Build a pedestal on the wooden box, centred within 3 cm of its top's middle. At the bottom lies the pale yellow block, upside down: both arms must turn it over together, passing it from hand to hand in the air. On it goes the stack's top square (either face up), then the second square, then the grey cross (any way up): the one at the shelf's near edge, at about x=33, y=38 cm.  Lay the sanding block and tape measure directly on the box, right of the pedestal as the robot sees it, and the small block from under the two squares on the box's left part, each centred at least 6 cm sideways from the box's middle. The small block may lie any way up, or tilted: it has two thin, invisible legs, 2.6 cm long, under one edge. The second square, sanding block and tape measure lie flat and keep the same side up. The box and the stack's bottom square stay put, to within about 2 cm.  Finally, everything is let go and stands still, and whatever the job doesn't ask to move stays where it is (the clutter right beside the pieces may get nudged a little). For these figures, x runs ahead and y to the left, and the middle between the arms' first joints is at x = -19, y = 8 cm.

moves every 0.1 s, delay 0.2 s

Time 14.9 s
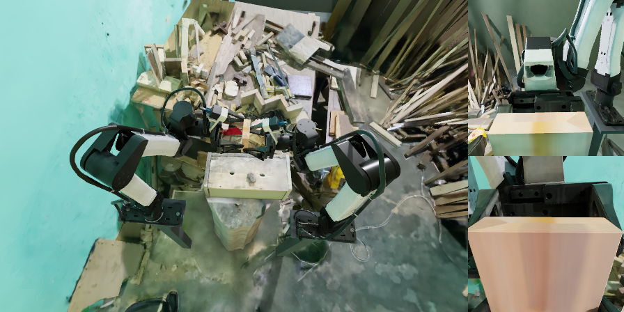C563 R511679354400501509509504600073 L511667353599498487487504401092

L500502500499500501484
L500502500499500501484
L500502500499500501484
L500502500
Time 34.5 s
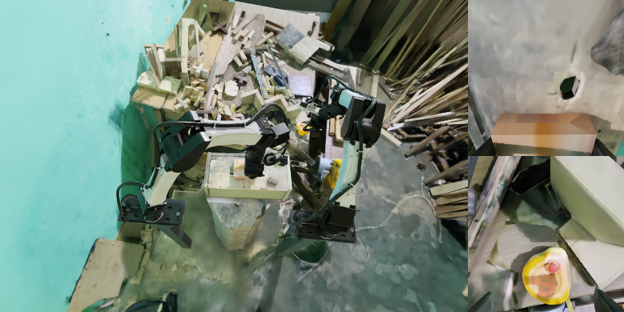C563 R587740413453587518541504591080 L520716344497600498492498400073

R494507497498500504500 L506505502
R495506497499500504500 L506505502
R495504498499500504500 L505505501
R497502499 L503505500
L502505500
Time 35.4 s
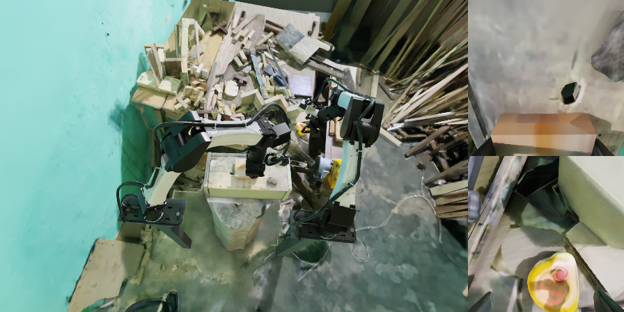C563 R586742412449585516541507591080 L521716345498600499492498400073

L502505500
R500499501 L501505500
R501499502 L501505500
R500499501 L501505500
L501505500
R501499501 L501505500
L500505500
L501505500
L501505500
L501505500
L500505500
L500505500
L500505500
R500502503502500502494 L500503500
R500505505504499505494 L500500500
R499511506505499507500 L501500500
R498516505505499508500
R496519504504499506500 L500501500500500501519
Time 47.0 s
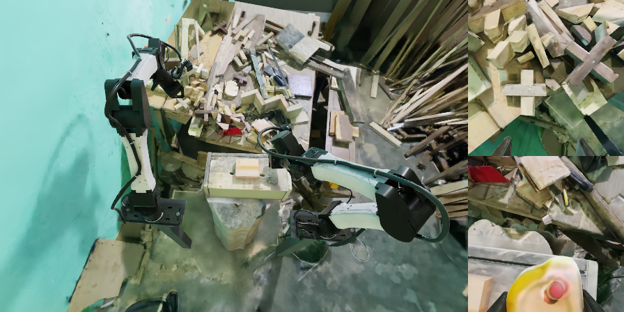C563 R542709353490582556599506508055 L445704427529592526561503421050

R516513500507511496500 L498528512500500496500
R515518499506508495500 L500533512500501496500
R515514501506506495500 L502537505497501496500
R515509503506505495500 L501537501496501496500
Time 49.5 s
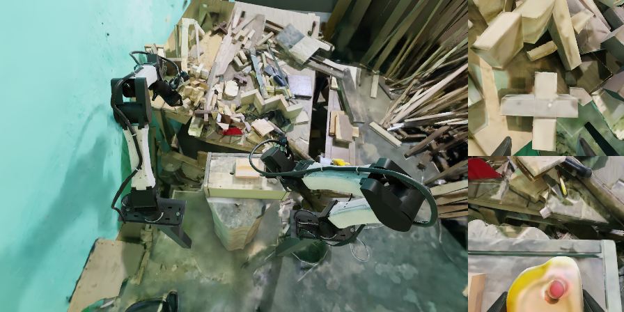C563 R541717350496579562600507498055 L441725432532592524563498422050

R506503498 L500497503
R505502498 L500497503
R504503498 L500497502
R504502498
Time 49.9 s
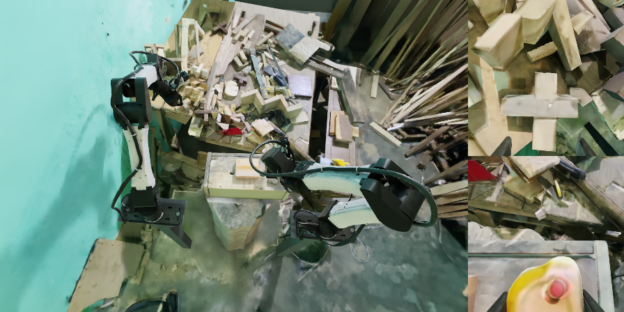C563 R542717350498578563600505497055 L441725433533591524563498422050

R503502498
R503502499
R502502499
R502502499
R502502499
R502502499499500500526
R502502499499500500526
R497498501500500501514
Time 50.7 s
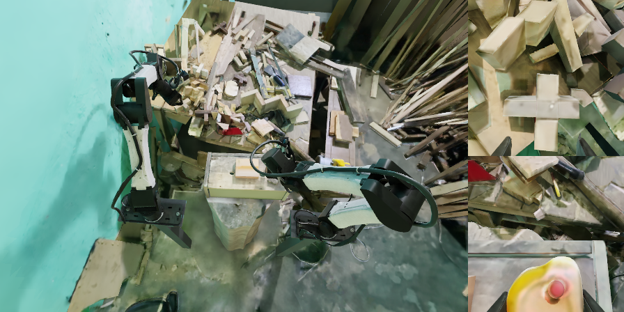C563 R543718350499578562600504497060 L441725433533591524563499422050

R492494504
R492494504
R493494504
R493490504502499503500
R493486505503499504500
R492478506505500506500
R492469507507500509500
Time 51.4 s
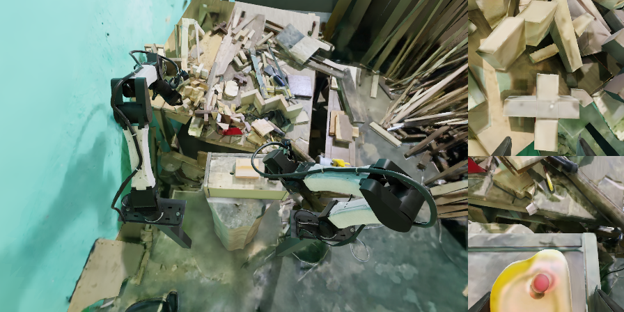C563 R545719349501579561600502496079 L441725433533591524563499422050

R492460516505498508513
R493454525502497506513
R493463536498491505506
R492475541495485505500
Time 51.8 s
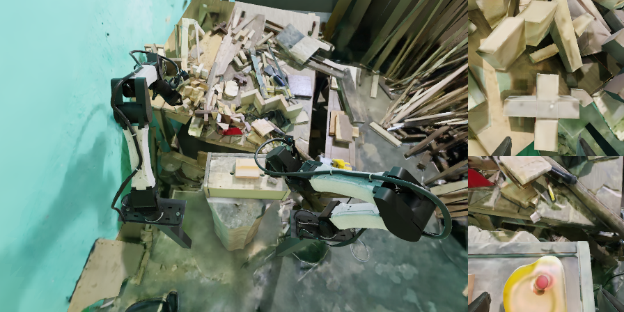C563 R546712351498577563600506495089 L441725433533591524563499422050

R492488537492481503500
R489495536490478503500
R487496537489476504500
R487495536491477505500
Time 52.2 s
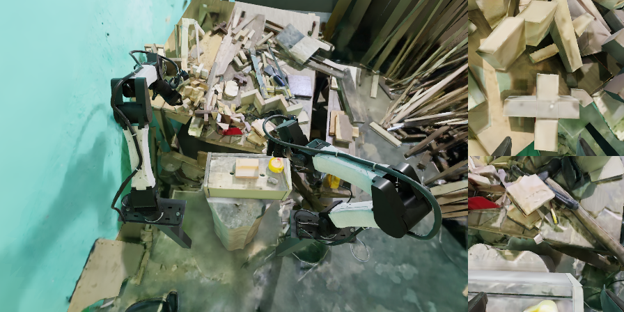C563 R547705364492581559600509501091 L441725433533591524563499422050

R487495537492477505500
R488494538492477505500
R488494537493478506500
R489494539493478506500
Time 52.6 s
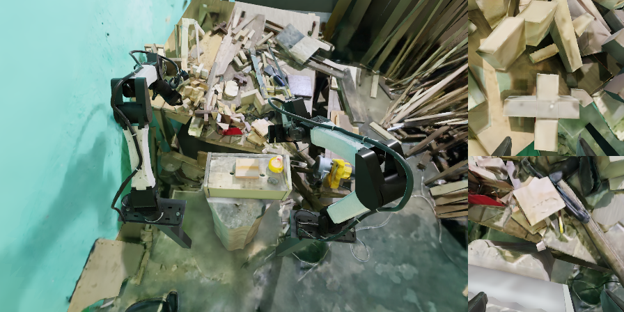C563 R547705377483588545598511516091 L441725433533591524563499422050

R489494540493478506500
R489495540494480506500
R489499540495480507500
R489502541494480507500
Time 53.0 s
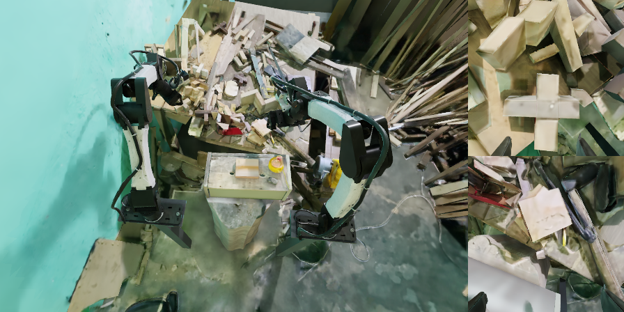C563 R547706390475592530594515530091 L441725433532591524563499422050

R490504540495481507500
R488516530498485506500
R485522520500489506500
R485525510499492505500
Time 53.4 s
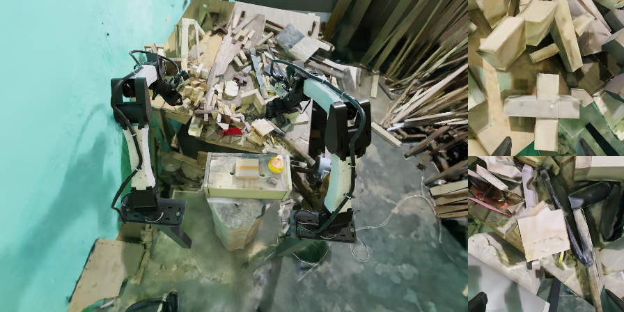C563 R546709403469594516588521543091 L441725433532591524563499422050

R487515507500495505500
R487511506501496505500
R487508505502497505500
R487512503501497504500
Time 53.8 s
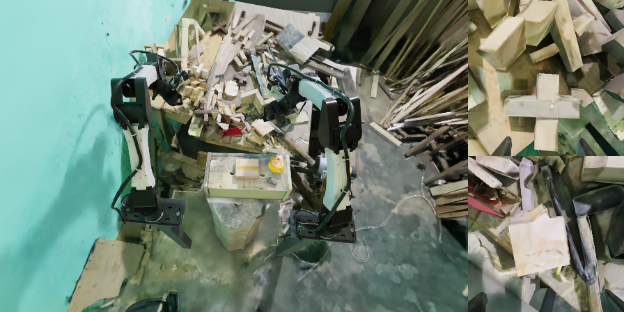C563 R544718405468594511585523548091 L441725433532591524563499422050

R487514499499497504500
R487515496498497504500
R488512495498497504500
R489512494498497503500
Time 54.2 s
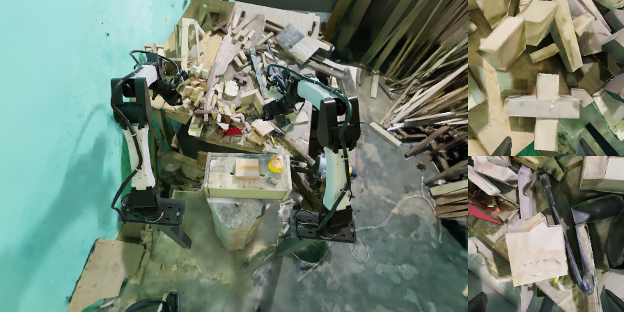C563 R543720407467593513584523549091 L441725433532591524563499422050

R489514493498497503500
R489517492497497503500
R489519491497497503500
R490516492497497503500
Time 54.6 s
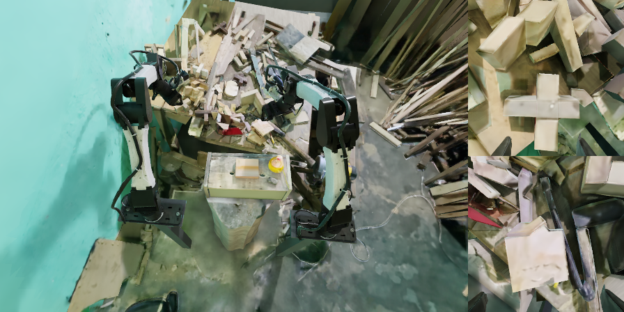C563 R543721407467593514584523550091 L441725433532591524563499422050

R491512492497498503500
R491509492497498503500
R491509492497498503500
R491508493497498503500
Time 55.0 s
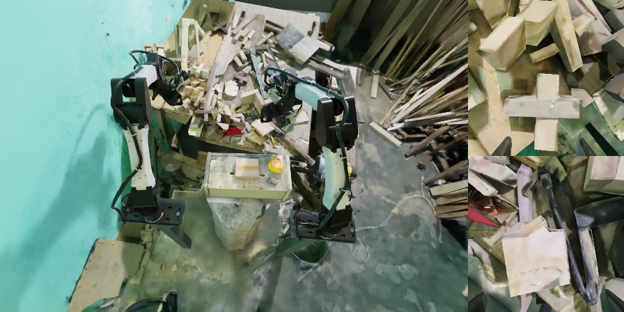C563 R542723407467593513584523550091 L441725433532591524563499422050

R491508493497498503500
R492507493498498503500
R495505495499499502500
R497502498
hold
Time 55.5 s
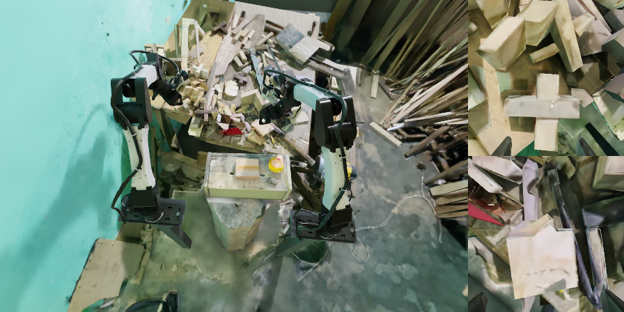C563 R540725405465593511583525551091 L441725433532591524563499422050

hold
hold
hold
R499503503499497500500
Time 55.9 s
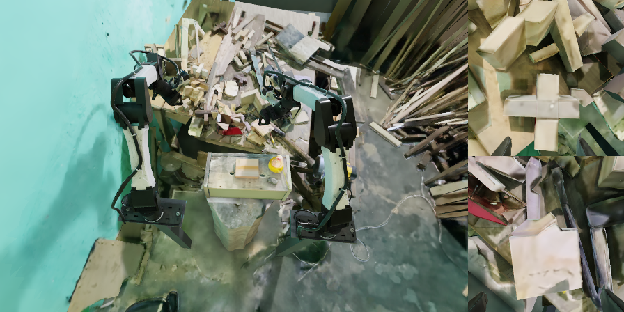C563 R540726405464593511582526551091 L441725433532591524563499422050

R498506505499494501500
R496511508499493501500
R494510509501492501500
R493511509502494501500
R492512506502495501500
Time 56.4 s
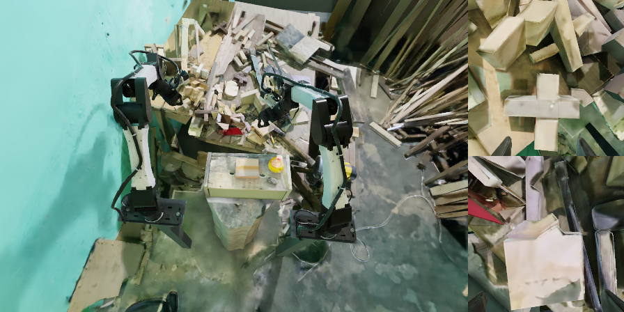C563 R539730405463593507580528554091 L441725433532591524563499422050

R493511505502496501500
R494508506503497501500
R496503506503498501500
R497500504
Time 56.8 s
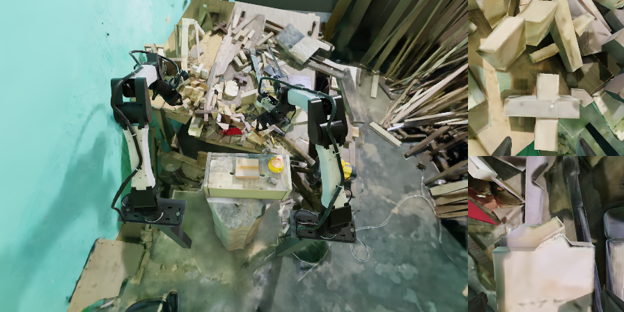C563 R537736405463593504577529557091 L441725433532591524563499422050

R498500502
R499500502
hold
hold
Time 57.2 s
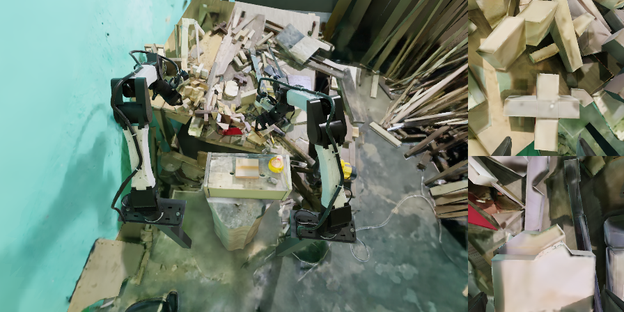C563 R537737406462592505576528558091 L441725433532591524563499422050

hold
hold
R500499502
R500498502
R500498502501500500474
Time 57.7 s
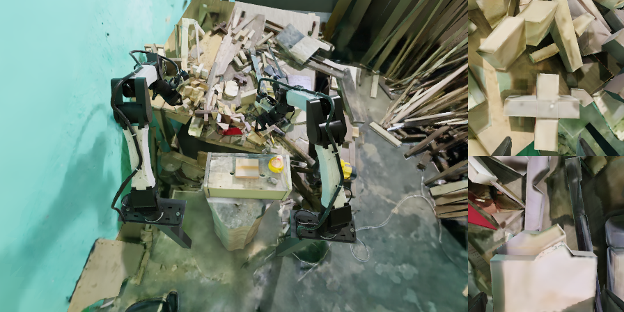C563 R536737406462592505576528559091 L441725433532591524563499422050

R500498502501500500474
R500498502501500500487
R500498502501500500488
R500498502501500500488
